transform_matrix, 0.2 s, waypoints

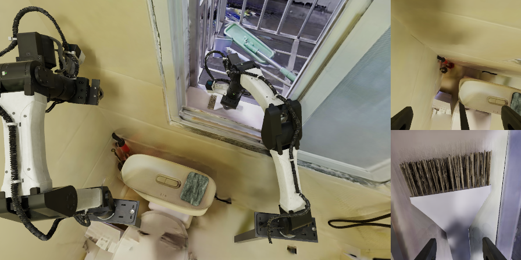R 473 -98 26, 12 10 -99, 95 -29 9, 48. L 276 351 308, 50 -2 -87, -2 -100 1, 94. Camera -102 3 869, 46 3 -89, 9 -100 1
right matrix: 0.273 0.954 0.122 0.473 0.953 -0.286 0.102 -0.098 0.132 0.088 -0.987 0.026; gripper: 0.048
left matrix: 0.866 -0.019 0.500 0.276 -0.012 -1.000 -0.018 0.351 0.500 0.010 -0.866 0.308; gripper: 0.094

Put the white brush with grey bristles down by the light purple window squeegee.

right matrix: 0.263 0.958 0.117 0.472 0.959 -0.273 0.072 -0.106 0.101 0.093 -0.991 0.017; gripper: 0.049
